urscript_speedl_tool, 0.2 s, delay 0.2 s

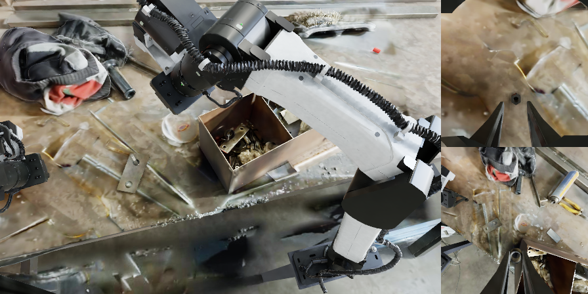R -72 424 332, -39 84 38, 68 -2 73, 19. L -425 652 262, -16 88 45, 94 0 33, 37. Camera 700, 3 89 46, 100 -4 0

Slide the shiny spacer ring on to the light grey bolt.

speedl(in_tool([-0.020, -0.049, 0.089, 0.07, -0.09, -0.11]), a=5) # right
rq_move(215) # right
speedl(in_tool([-0.002, 0.001, 0.000, 0.00, 0.00, 0.00]), a=5) # left
rq_move(156) # left
